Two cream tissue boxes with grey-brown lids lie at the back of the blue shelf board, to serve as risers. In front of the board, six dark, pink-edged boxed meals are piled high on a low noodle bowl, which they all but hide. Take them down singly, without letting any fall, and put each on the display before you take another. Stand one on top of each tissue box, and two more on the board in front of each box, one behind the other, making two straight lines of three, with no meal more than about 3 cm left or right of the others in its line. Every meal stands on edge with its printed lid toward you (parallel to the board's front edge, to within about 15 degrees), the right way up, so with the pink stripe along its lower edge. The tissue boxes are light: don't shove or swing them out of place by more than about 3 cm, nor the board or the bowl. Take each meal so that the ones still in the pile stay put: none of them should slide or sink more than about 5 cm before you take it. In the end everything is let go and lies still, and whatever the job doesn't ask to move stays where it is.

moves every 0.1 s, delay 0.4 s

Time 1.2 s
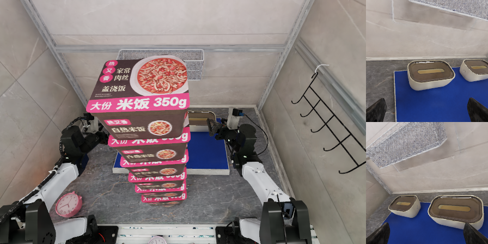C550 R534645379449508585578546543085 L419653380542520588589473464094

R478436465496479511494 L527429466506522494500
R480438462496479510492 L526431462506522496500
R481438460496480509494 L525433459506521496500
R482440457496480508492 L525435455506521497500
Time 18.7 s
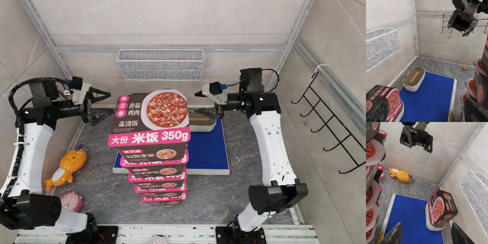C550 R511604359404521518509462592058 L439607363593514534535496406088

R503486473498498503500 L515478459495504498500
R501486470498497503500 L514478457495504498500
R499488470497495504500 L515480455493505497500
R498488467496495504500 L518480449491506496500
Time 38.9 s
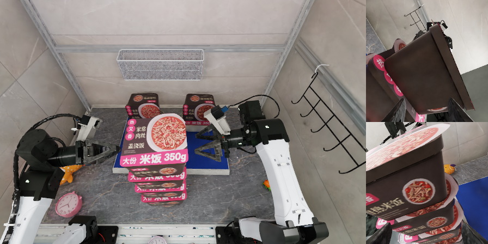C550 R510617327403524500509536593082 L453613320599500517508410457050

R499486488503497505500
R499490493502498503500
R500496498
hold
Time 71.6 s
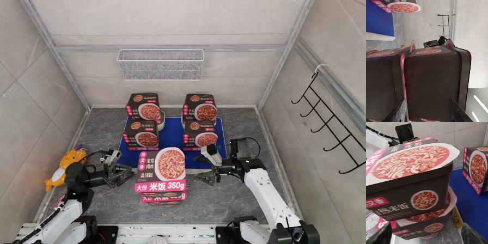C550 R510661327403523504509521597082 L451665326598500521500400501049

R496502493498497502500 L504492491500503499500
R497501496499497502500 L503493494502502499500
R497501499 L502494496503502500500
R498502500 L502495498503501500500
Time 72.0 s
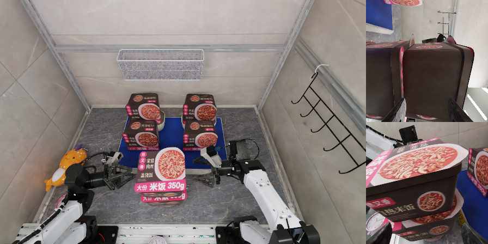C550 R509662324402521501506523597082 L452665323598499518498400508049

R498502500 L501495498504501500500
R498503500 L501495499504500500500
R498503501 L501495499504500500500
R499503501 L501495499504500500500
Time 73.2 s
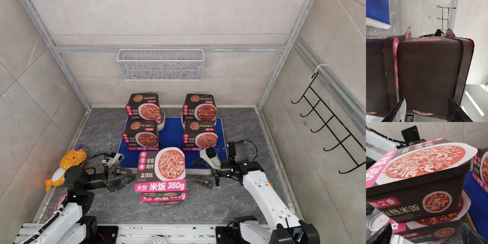C550 R509662324402519498503524597082 L453664321599499515498400507049

R482501500496495496500 L518498502497508501500
R475498498496492497500 L524498501497510501500
R475495500497492498500 L523499500497509501500
R482488502502495500500 L515500499499506501500
R488484504505497502500 L509499499500503500500
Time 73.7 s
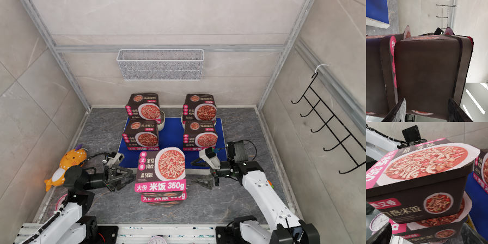C550 R507662323402519495500525597082 L454663321599499512498400506049

R491477501506496503500 L505493499
R493471499506496504500 L504487499502501500500
R494461500510496505500 L505477500505501500500
R496453501513496507500 L506470502509502500500
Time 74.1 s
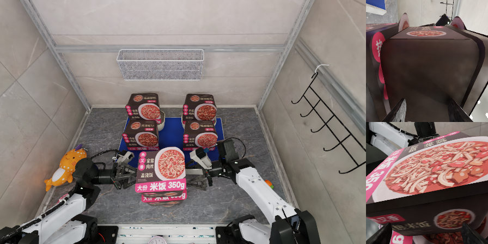C550 R501663321403520486492530595082 L461663320600500502500400509049

R498451503521497508500 L508468504516502500500
R501453504526498509500 L510470506521503500500
R502457504529498509500 L511474506524503500500
R503460504530498509500 L512476507526503500500
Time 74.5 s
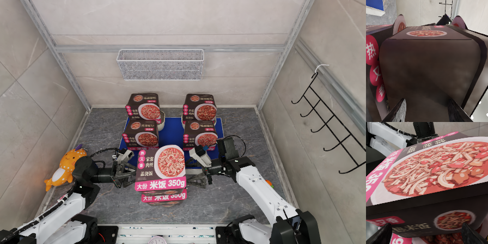C550 R501660322403520486493529595082 L461660321600500502500400507049

R503461505532498509500 L512477507527503500500
R504461504533498509500 L512476507528504500500
R504461503533497508500 L512477506528504500500
R504462502533497508500 L513478504529505500500
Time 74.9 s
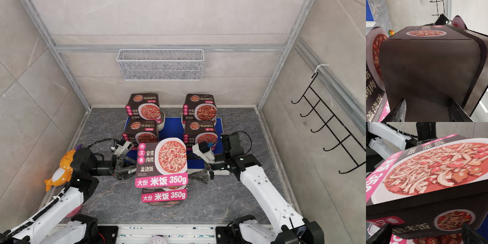C550 R502651325402518493494509599082 L463651325600500500500401487049

R503464501533496507500 L513481503528505499500
R504466499533496507500 L513483503528506499500
R504467499533496506500 L513484503528506499500
R504467498533496506500 L514483502529506499500
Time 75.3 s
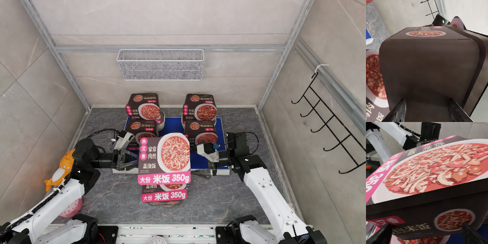C550 R505646327401517499497488599082 L465645328600500499500406466049

R503467497534496505500 L514484501529507499500
R503468497533495505500 L514485501529507499500
R503470497533496504500 L515487501528507499500
R504471497532496503500 L515488501528507499500
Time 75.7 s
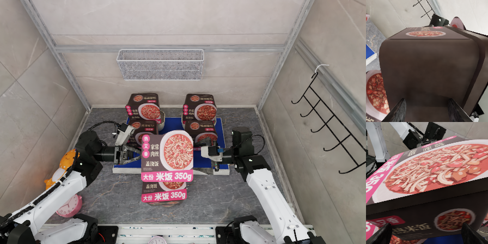C550 R508642330401514506500461592082 L468641332600501496499419442049

R504472496533496503500 L516489501528508498500
R504474496533496502500 L517490501528508498500
R504475497532496502500 L517491501528509498500
R504477496532496501500 L518492500527509498500
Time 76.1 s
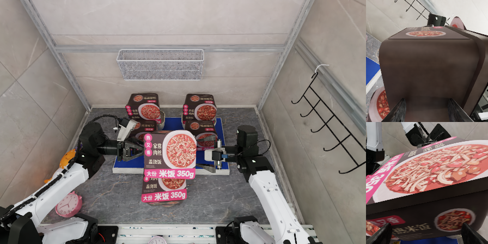C550 R510640332401512511502442581082 L471638335600502494497434425049

R504478496532497501500 L519493500527509498500
R504481496532497500500 L520495500526509498500
R505483497531498500500 L521496501526510498500
R505484499531498499500 L522498501526510498500
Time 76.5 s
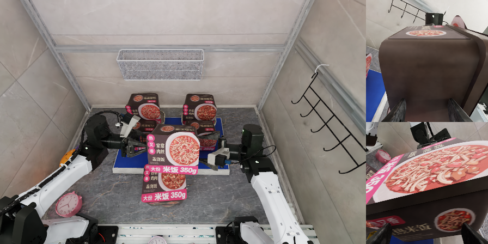C550 R513637335402510517503424564082 L474635339600503491493455411049

R506486499531499499500 L524500502526510498500
R506487500531499498500 L525501502526510497500
R508492502531500497500 L529506504525510498500
R510495503531500497500 L532509505525510499500
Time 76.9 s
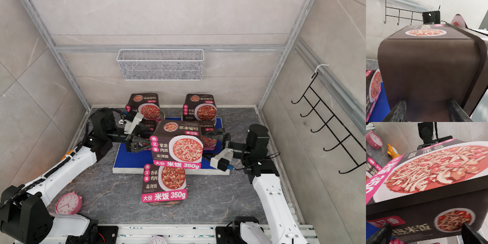C550 R516635337403507523504410543082 L478633343599505487488479403049

R511506506527501497500 L536519506521509502500
R512516507522501497500 L538527505517507504500
R508516505517500497500 L535527501512505505500
R505519503512499498500 L533529498507504506500
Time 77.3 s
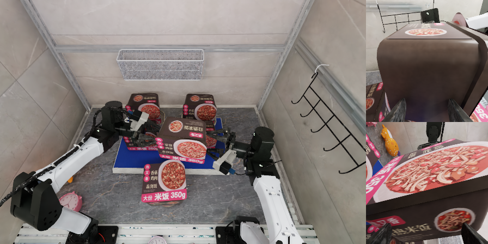C550 R521636340405504530502402521082 L482634348598507483483503401049

R502521502508498498500 L531528495504504507500
R501526502505498498500 L532530494501503508500
R500530503502498499500 L533531494499502509500
R499532503501498499500 L535531493498502509500
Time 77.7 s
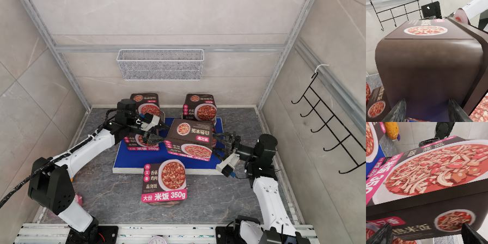C550 R528645345408502538501400509082 L489642354597514482480516403049

R498531503500498499500 L535528493498502509500
R497531503500498498500 L538525494498501508500
R496531503500498498500 L541521494499501507500
R494531502499497498500 L542518494499501505500
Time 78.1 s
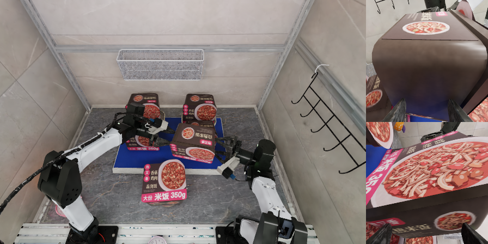C550 R532658349410504544502401513082 L494656358596526486482512402049

R492532502498496498500 L546516495499501504500
R490532502498495498500 L550512496500501502500
R486519497501492499500 L546500493501503498500
R481515492502488501500 L543495490502505495500
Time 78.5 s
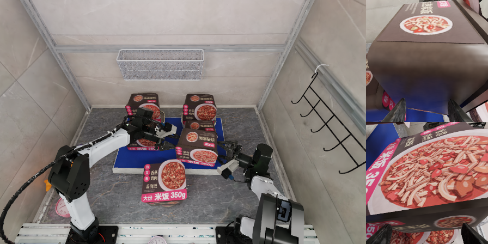C550 R537672354415509552503403522082 L498669361592539490488505401049

R477511487503485502500 L541490488504506492500
R475509484503484503500 L539488487504508491500
R474507482503484504500 L537487486505509489500
R473502480503484504500 L535484486505509488500
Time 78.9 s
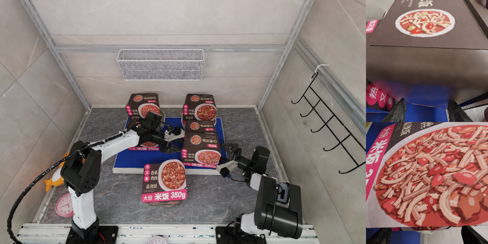C550 R541683358421516559503405530082 L501680363587548494493499400049

R473500481503483505500 L534483486505509488500
R473499480503483505500 L533482486505509487500
R473501480503483505500 L533484485505509487500
R480500486503488503500 L524491489503506491500
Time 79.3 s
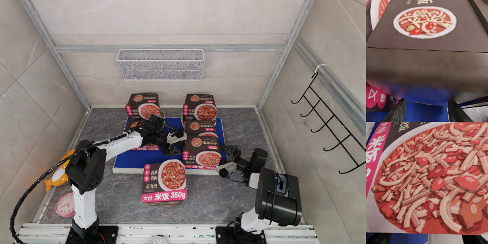C550 R542689359423519561503405532082 L502686364585553494495496400049

R487498492503492501500 L517495493501503494500
R492496497503496500500 L512497496500501496500
R498496499503497499500 L506498496499500497500
R502495500504498499500 L502499496498500497500
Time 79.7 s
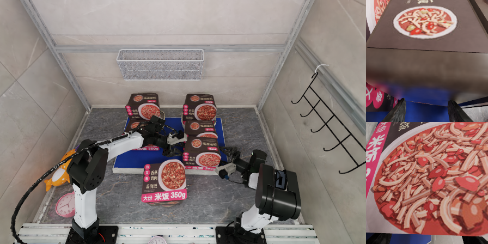C550 R542692359423519561503406533082 L502689364584554494496495400049

R506495500504499499500 L499500496497500497500
R508494501504500499500 L496498497497500497500
R509494502503501499500 L494499497496499498500
R510496504502502499500 L491500497496499499500
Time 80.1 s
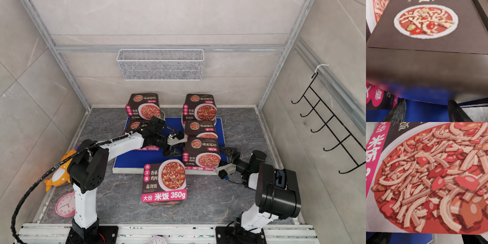C550 R543693359424520561502406533082 L502691364583555495497495400049

R512496505502504499500 L490501496496499499500
R514496506502505499500 L487501496495498500500
R513496507502505499500 L487501496495498500500
R510496506502504499500 L488499496495498500500
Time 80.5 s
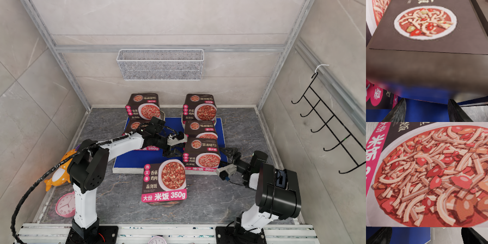C550 R543692359423519561501405531082 L502691364583555495497496400049

R508497505501503499500 L490498495496499500500
R507497505 L492497494496499500500
R507498505 L492497494496499500500
R506498505 L492497494496499500500
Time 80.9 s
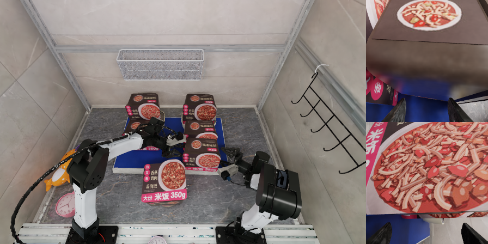C550 R545692359424518563502405530082 L500692364583555496498495400049

R506497505 L492498494496499500500
R505498505 L493497495496500500500
R504498504 L496498496497500499500
R503498504 L498500496497500499500
R502499502 L500500497
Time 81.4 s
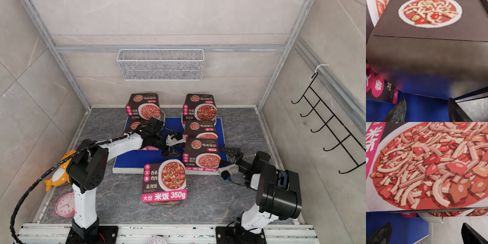C550 R546692359425518563502404529082 L499691364583556496499494400049

R502499502
R501500501
hold
hold
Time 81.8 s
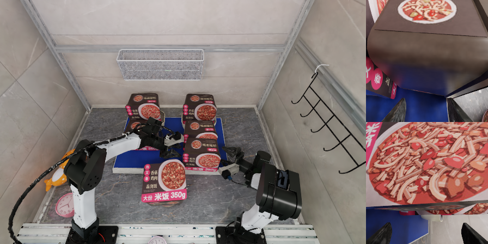C550 R547691360425518564502404529082 L498691363583555495499492400049

hold
hold
R502500498497501502500 L500494501503502499500
R505500495494502504500 L498488501506503498500
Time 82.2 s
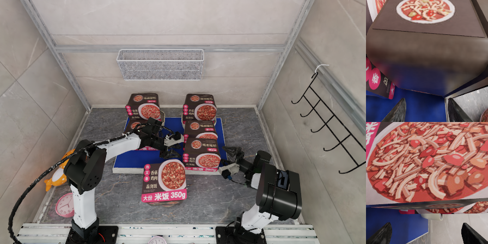C550 R547691360426518565502404529082 L498691363583555494499491400049

R508502490489504508500 L497476500510505497500
R510504486485506511500 L495466500514507496500
R509507481481507515500 L494461498516509496500
R507510477478507518500 L494459497517510495500
R504511475476507520500 L492462495515509496500
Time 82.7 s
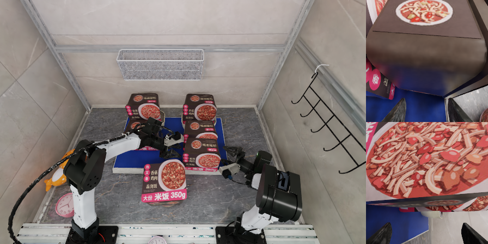C550 R549691360427519566503405531082 L498690363584554494498492400049

R502510475476506521500 L490466493513508496500
R499510474476505522500 L487472493510507497500
R497510474476505523500 L486476494507506497500
R493511473476504524500 L484481494504504498500
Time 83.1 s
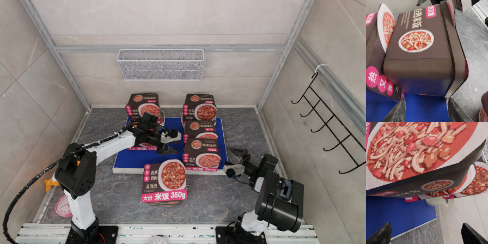C550 R554691357432521571517411542082 L496679362586551496491507401049

R490511473476504525500 L483483493502503498500
R487511473476503525500 L482485492500502498500
R485510473476502526500 L480488491498502499500
R483510474477501526500 L479494490495501499500
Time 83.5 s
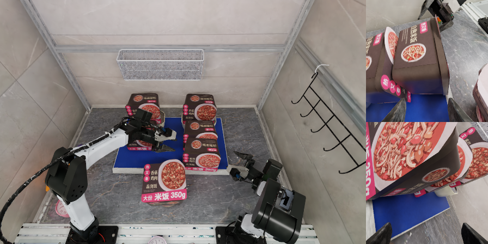C550 R557692351436524573537426557082 L491670360588548496486516402049

R482510473477501526500 L479498489492501500500
R480510473476501526500 L478501488491500500500
R479508473477500526500 L478502487489500500500
R477508474477500526495 L477503486488499499500
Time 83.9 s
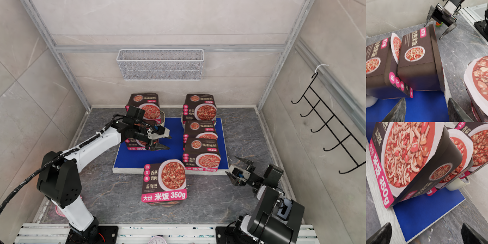C550 R555693346436526572551444565082 L486664359589546496487517402049

R476508473476499527495 L477503486487498499500
R474507473476498527493 L476505484486498499500
R473505474476498526500 L476504484485497499500
R469504473476496526495 L474505483483496498500
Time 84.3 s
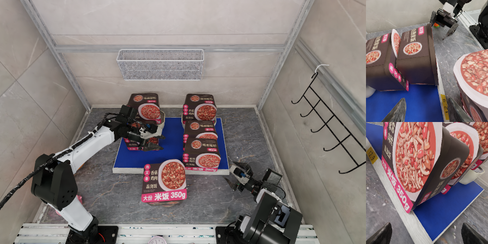C550 R552695341433527569562468572082 L479663358589545495489511401049

R466503473476493525500 L473506482480495497500
R464500476478490523494 L471508481477494497500
R462498478480487520495 L470509479475493496500
R461496481482485517494 L472511478474493496500
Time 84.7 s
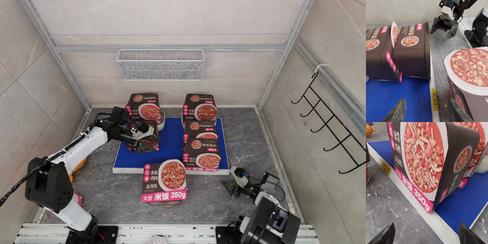C550 R547697336429527565567496574074 L471663355590543494494499400049

R463495483484484515500 L474511476473492495500
R465495485486484513494 L478513476473493495500
R467494487488485511500 L480515476472493495500
R468493489490485510494 L484517476472493495500
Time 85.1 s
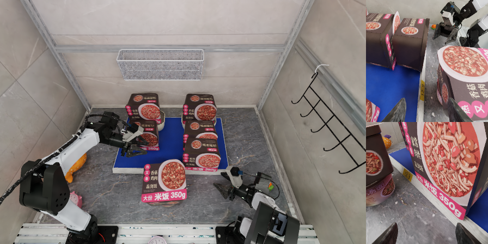C550 R536697330418526551556523579067 L460666351592539495504477403049

R470493490492485509500 L486520475471494496500
R472494491492486509500 L490522474470495496500
R473493491493487509500 L492523475469496496500
R475490494495488509500 L497525474468498495500
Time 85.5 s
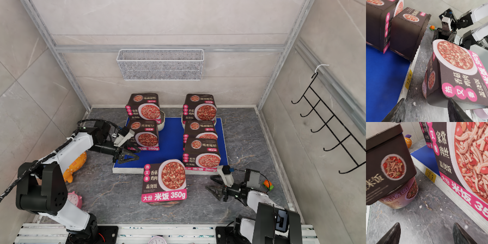C550 R527697327410525535542536583061 L453669346594535495511457410049

R477488495496489509500 L500526473467499495500
R480487497496491510500 L504524471467500495500
R483485498497492510500 L506520472469501496500
R488487497498493508500 L506513478476501497500
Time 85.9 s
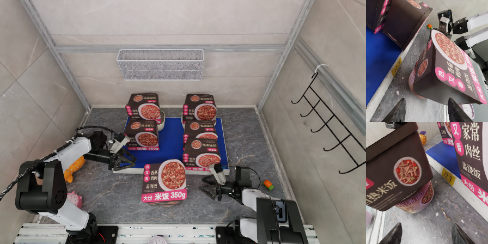C550 R518696325405522521529545585059 L449676340595531493515436424049

R491486496499493508500 L507510480479502497500
R492487496499493507500 L508508481480502497500
R492489495499493507500 L508509480479502497500
R493490495500493506500 L507508482480502498500
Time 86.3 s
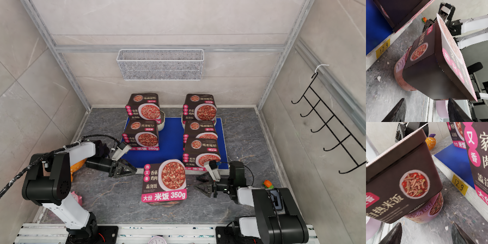C550 R513693326402517514520550584059 L449683333596525486513418444049

R495491494501493505500 L506505485483502498500
R495491494501493504500 L506504486484502499500
R495492493500493504500 L505505486484502499500
R495491494500493504500 L505505485483502499500
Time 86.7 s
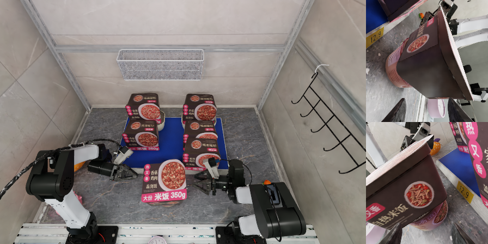C550 R511690327401511510515553584059 L451686328596521482511411455049

R495491495501493505500 L505506485482502499500
R496493495501494504500 L505504486484502499500
R497495495501495503500 L504502489487502500500
R497496495502495502500 L503501491489502500500
